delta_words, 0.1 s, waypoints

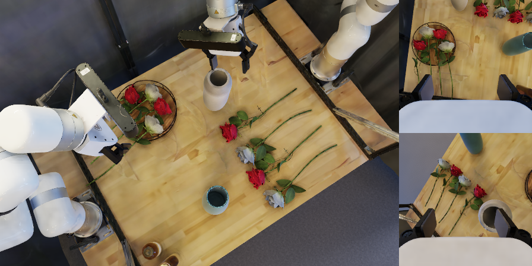R 90 889 447, 17 84 -52, -89 36 29, 89. L -199 776 223, 30 92 24, 63 0 -77, 89. Camera 1258, 0 96 28, 100 0 0

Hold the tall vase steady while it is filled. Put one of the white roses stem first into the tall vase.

R left 24 down 40 away 32 tipnear 7 ccw 6 tipright 2
